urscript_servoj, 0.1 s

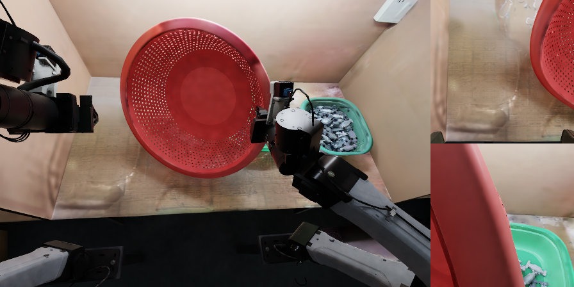R joints 38 59 52 -16 33 11, 319 -178 299, 94 4 -33, 5 -100 3, 20. L joints -16 77 100 -84 -7 -15, 274 253 325, 49 -2 -87, 1 -100 2, 92. Camera 8 13 706, 46 -13 -88, -7 -99 11
servoj([0.6601, 1.0340, 0.9016, -0.2740, 0.5803, 0.1959]) # right
rq_move(199) # right
servoj([-0.2748, 1.3454, 1.7411, -1.4678, -0.1183, -0.2599]) # left
rq_move(0) # left

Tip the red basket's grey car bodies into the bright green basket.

servoj([0.6861, 1.1054, 0.9972, -0.3732, 0.5334, 0.4257]) # right
rq_move(255) # right
